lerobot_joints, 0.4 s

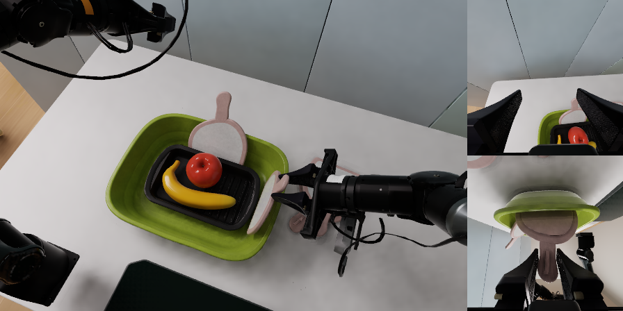R joints 11 102 -46 73 60 49, 262 -64 164, 0 85 -53, -100 2 3, 32. L joints -11 78 -63 16 28 -21, 416 253 326, 77 -10 -63, -7 -99 7, 94. Camera 24 -58 700, 44 17 -88, 35 -94 0
{"right_j1.pos": 11.2, "right_j2.pos": 102.0, "right_j3.pos": -46.3, "right_j4.pos": 72.5, "right_j5.pos": 59.5, "right_j6.pos": 49.4, "right_grip.pos": 32, "left_j1.pos": -11.4, "left_j2.pos": 77.9, "left_j3.pos": -63.5, "left_j4.pos": 15.6, "left_j5.pos": 27.7, "left_j6.pos": -21.0, "left_grip.pos": 94}

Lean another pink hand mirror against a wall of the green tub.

{"right_j1.pos": 12.3, "right_j2.pos": 104.3, "right_j3.pos": -45.8, "right_j4.pos": 74.3, "right_j5.pos": 57.7, "right_j6.pos": 45.8, "right_grip.pos": 0, "left_j1.pos": -11.4, "left_j2.pos": 77.9, "left_j3.pos": -63.5, "left_j4.pos": 15.6, "left_j5.pos": 27.7, "left_j6.pos": -21.0, "left_grip.pos": 94}
